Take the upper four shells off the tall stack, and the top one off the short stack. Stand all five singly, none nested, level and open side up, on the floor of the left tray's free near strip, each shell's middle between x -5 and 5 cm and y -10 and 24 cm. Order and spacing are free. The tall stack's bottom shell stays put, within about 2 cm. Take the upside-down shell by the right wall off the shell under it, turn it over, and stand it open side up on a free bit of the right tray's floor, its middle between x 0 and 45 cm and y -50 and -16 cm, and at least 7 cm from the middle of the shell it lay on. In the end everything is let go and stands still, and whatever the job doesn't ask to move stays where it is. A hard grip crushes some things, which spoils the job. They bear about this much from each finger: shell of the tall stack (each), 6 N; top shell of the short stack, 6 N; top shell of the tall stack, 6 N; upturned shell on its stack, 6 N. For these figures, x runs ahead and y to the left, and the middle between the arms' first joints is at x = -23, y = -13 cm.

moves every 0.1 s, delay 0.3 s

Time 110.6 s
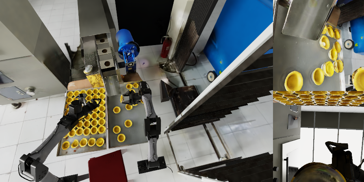C561 R466714354406534499503506400056 L428708346551546572561421507092

L548497494502505481500
L533498496502504486500
L519498499502503490500
L511499501502502494500
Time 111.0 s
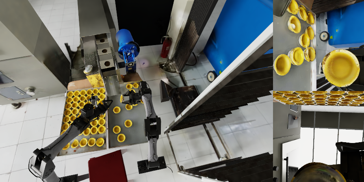C561 R466713354406534499503506400056 L447708343564535569543410505092

L508501501502502496500
L508503501502502497500
L508504501502502497500
L508504501502502498500
